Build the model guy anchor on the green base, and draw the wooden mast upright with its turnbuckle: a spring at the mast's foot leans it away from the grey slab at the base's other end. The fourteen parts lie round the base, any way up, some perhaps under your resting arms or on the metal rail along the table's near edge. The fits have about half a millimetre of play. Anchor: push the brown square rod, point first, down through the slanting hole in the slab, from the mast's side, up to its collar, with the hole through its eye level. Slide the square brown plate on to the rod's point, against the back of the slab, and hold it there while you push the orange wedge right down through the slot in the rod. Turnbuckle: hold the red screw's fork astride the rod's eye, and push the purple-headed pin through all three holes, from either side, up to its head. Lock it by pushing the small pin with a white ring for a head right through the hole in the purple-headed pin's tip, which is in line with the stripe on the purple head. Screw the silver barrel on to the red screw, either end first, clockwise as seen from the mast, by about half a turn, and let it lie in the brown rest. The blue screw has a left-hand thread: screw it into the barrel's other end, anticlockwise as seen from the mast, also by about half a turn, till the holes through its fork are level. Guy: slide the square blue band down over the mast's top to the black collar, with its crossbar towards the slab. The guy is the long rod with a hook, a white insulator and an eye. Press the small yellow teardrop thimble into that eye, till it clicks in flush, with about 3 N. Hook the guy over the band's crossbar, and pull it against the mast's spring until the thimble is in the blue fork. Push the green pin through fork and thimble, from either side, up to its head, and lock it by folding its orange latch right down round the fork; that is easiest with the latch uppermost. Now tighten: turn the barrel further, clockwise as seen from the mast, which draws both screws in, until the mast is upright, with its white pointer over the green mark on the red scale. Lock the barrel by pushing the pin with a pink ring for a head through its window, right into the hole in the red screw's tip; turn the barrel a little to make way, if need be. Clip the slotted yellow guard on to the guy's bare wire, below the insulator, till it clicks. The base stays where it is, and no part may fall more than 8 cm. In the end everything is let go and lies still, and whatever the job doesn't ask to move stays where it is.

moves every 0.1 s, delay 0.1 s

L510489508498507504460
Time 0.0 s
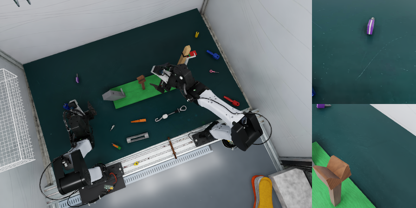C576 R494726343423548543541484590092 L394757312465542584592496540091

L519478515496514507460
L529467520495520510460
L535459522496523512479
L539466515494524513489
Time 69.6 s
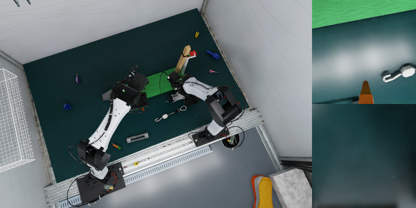C576 R549773332540591513473498596091 L476734310511599510597487519013

R503502496
R501502497
R500502497
R500502497
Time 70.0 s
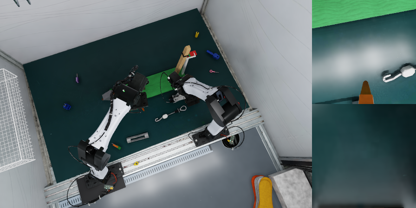C576 R550774332541590514471499596091 L476734310511599510597487519013

R500502497499500500460
R500502497499500501460
R498501499500500501460
R498502499500500501460
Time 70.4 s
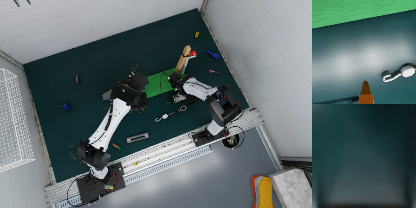C576 R551774332542590513471500596070 L476734310511599510597487519013

R498502499500500502460
R498502499500500502460
R498502499
R498502499
R498502499
R498501499
R498501499
R498501499
R498501499
R498501499
R498486499
R498471499
R498472499
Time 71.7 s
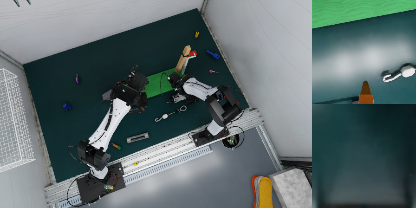C576 R551773331542590513471500596070 L476734310511599510597487519013

R498475500
R499484499
R500488498
R499489499
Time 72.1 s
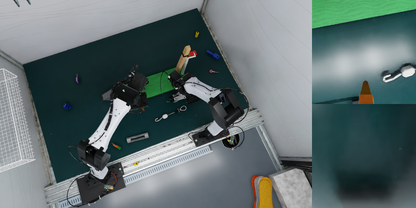C576 R550769331541590513471499596070 L476734310511599510597487519013

R499489500
R498489501
R498489501
R498489501
R498489501
R498489501
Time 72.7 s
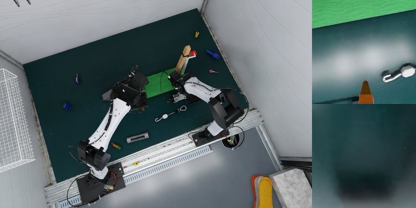C576 R550769331542590512471500596070 L476734310511599510597487519013

R498490501
R499493501
R500497500
hold
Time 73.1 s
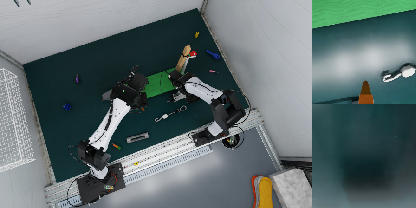C576 R550767331541590513471499596070 L476734310511599510597487519013

hold
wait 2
R485499496499496503490 L487498504501498497490
R470497492499493507490 L475497507502496495490
R458495489499490510490 L464495510503495492490
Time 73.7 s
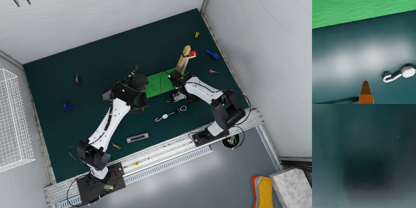C576 R549766331540591513470499595070 L475735310511599510597487520013

R466496491499493509490 L473492509504497493490
R467496490499493509490 L476491508505499492490
R465496488499492510490 L476492506505500491490
R457494486500489511490 L470494505505500490490
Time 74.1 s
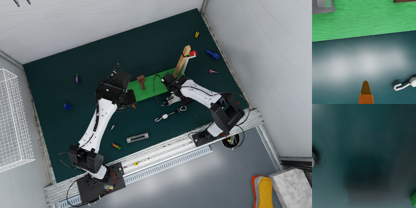C576 R538765328531594516460498592070 L463734312515598514594481528013

R466495490500493510490 L477494506505500493490
R465494492501493510490 L477492506506501493490
R461494492501492511490 L476492505507502492490
R454493490502489513490 L470493504507502490490
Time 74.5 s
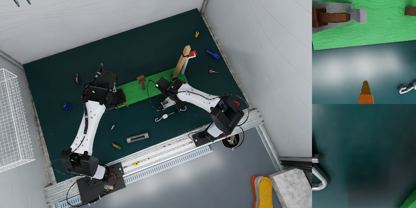C576 R528764323522596517450496587070 L453733313520596518592475531013

R448492489502487514490 L462491505508500490490
R448491489502487515490 L463490506509501490490
R448491489502487515490 L468491505509503490490
R447491489502487515490 L469491505510503490490
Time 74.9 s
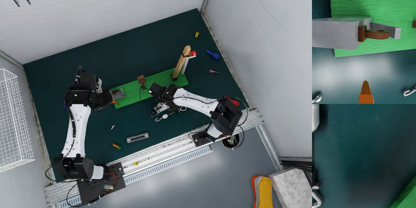C576 R515761318510598520440490579070 L438732314527593524588466535013

R447491488503486514490 L468492506511503490490
R447492488503486514490 L469491506512503491490
R446493488503486514490 L468491507513502492490
R446494488503486514490 L468491507514501492490
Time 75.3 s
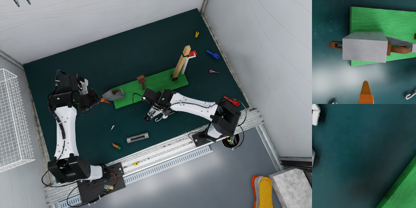C576 R502757313495597523430481569070 L425731314532589531583457535013

R446496488503486513490 L468492508514501493490
R444496488503486513490 L471492507514500494490
R443496487503486514490 L474493507514500495490
R442495488503486515490 L478495506513500496490
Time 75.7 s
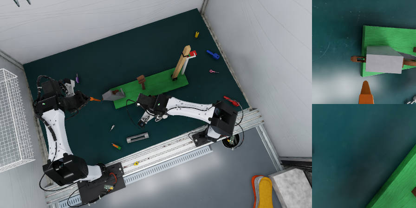C576 R490755309483596523423472558070 L412730315535584541579450536013

R441495487504486515490 L483494505512501497490
R440495487504485516490 L487492506512502498490
R440494487504486516490 L491492506511502498490
R439494488505486516490 L496491505509502498490
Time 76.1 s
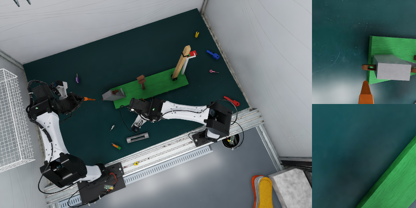C576 R477753304470593523419463545070 L405731314535581548577446535013

R437493488505486517490 L499492505507503499490
R437493488505486518490 L502492505506503499490
R437494489506486518490 L502492504506503499490
R435494490506486519490 L502492504506503499490
